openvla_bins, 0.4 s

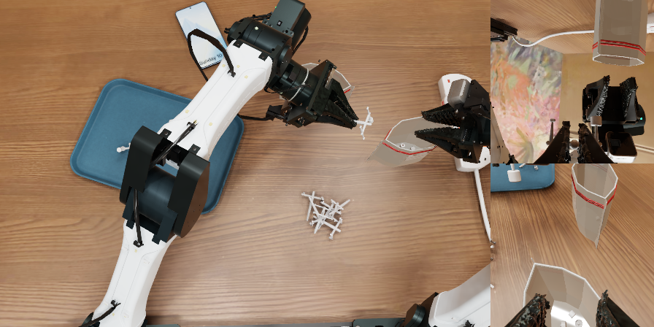R 315 -66 819, -78 -14 61, 40 -86 32, 28. L 171 -72 782, 83 48 27, 39 -86 33, 4. Camera 900, 0 -32 -95

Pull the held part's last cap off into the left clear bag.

91 131 112 135 113 135 85 128 128 128 128 128 128 0
